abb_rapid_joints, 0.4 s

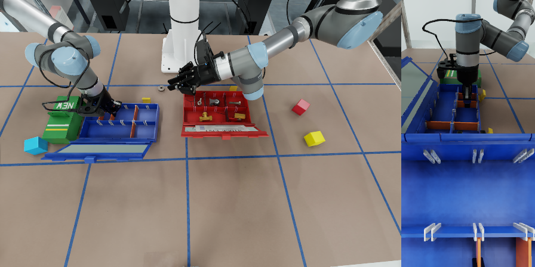R joints 33 -81 104 -73 112 67, 379 -336 22, -1 0 -100, -3 -100 0, 3. L joints -29 -127 -80 -177 -116 -9, 381 -50 217, -1 -91 -42, -100 1 0, 24. Camera 803 7 704, -41 7 -91, 5 100 5
T_ROB_R: MoveAbsJ [33.4,-81.4,104.2,-73.3,112.4,67.3], vmax, fine, tool0;
T_ROB_R: g_MoveTo 3.3;
T_ROB_L: MoveAbsJ [-29.2,-127.0,-80.3,-176.7,-116.3,-9.5], vmax, fine, tool0;
T_ROB_L: g_MoveTo 24.2;

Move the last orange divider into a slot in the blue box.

T_ROB_R: MoveAbsJ [33.6,-81.2,104.1,-73.6,113.1,66.9], vmax, fine, tool0;
T_ROB_R: g_MoveTo 18.7;
T_ROB_L: g_MoveTo 23.5;
